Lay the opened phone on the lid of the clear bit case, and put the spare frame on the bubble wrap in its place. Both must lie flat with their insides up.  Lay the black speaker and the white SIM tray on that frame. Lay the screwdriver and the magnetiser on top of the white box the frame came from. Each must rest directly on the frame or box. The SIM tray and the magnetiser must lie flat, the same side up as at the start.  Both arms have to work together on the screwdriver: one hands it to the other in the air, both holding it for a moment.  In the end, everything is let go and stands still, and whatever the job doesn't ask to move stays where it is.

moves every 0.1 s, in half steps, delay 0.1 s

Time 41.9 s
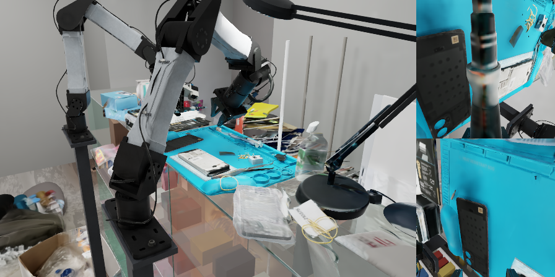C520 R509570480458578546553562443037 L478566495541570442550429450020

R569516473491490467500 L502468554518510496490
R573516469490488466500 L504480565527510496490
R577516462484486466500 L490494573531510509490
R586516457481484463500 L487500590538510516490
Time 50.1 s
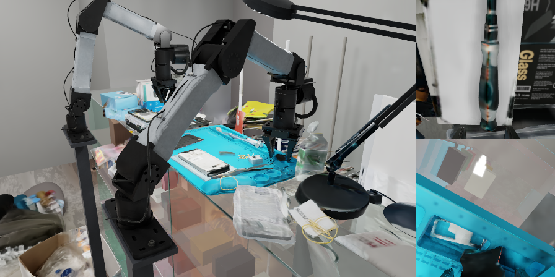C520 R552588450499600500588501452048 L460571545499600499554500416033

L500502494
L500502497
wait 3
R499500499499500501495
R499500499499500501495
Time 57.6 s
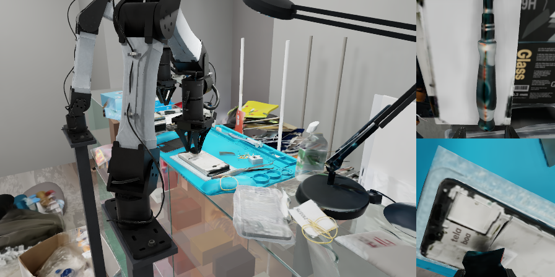C520 R491582451500600498587499451031 L460571544499600498553499415033

R501496504
hold
hold
R500506503
R500514503
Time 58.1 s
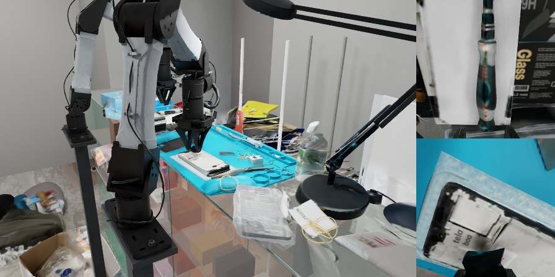C520 R491582452500600499587500451031 L460571544499600498553499415033

R499520499
R497524491
R495528486493500501500
R493532481490500504500
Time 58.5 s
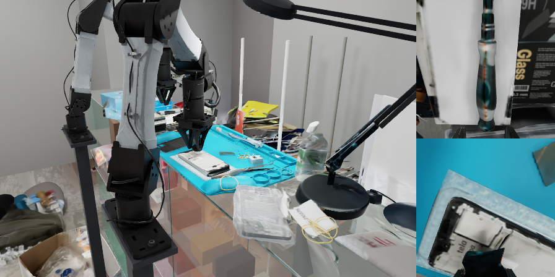C520 R492582454501600503587500451031 L460571544499600498553499415033

R492532477490500504500
R491532476487500504500
R491532473487500504514
R491532473487500504514
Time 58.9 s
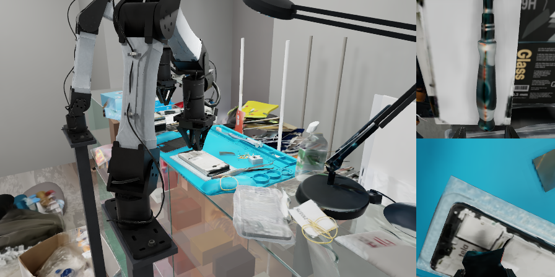C520 R492582455502600504587501451034 L460571544499600498553499415033

R491532473487500504508
R491532473487500504500
R492528477489500503500
R496520484491500503500
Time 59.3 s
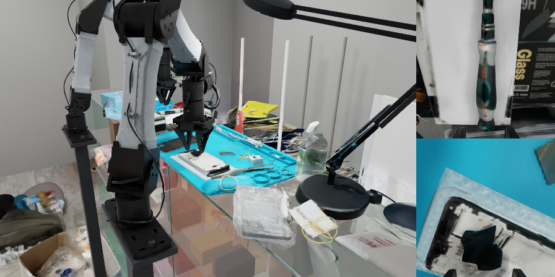C520 R492584453501600502587500451044 L460571544499600498553499415033

R497512491
R499504496
R504486504
R507470513
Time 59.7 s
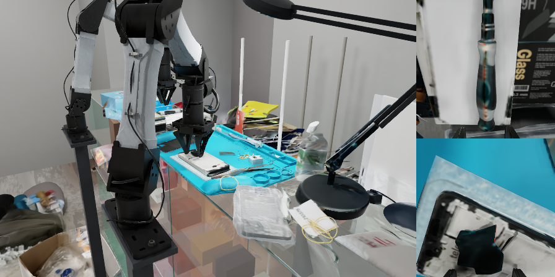C520 R491585452500600499587500451044 L460571544499600498553499415033

R535452522504502499500
R567436536514504495500
R590444530524508488495
R601460517529512484495
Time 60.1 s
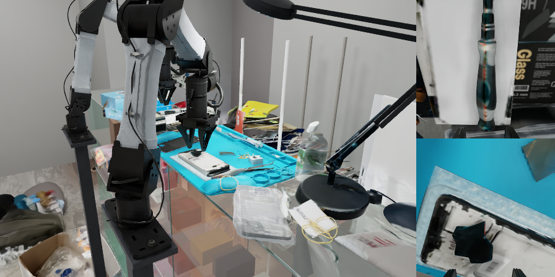C520 R495581453500600499586500449043 L460571544499600498553499415033

R582468508526510484500
R578468495526510481494
R584470489526512478495
R572472486520510481500
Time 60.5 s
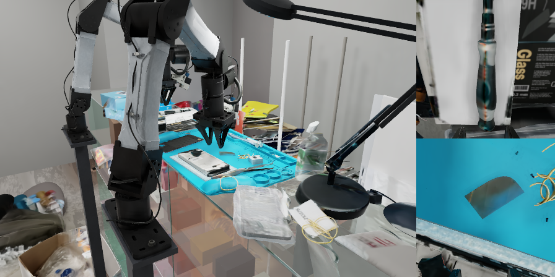C520 R510580455508599515581502441035 L460571544499600498553499415033

R577474488519512479494
R582476496522512476495
R593476497525516474494
R595476492522516474495
